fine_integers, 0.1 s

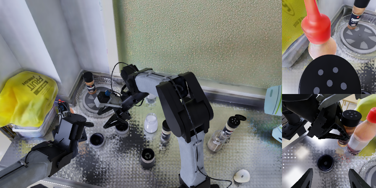R 274 52 114, -31 82 -47, 94 34 -2, 61. L 272 173 92, 79 17 -59, 20 -98 -2, 37. Camera -139 -46 805, 60 -6 -80, -10 -100 0
27402,5198,11446,-12394,-17528,-7196,6139,27207,17306,9220,-26993,-2535,-13582,3730

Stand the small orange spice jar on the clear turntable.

27391,5210,11456,-12388,-17524,-7197,6222,24484,16277,11033,-27472,-1215,-14267,0
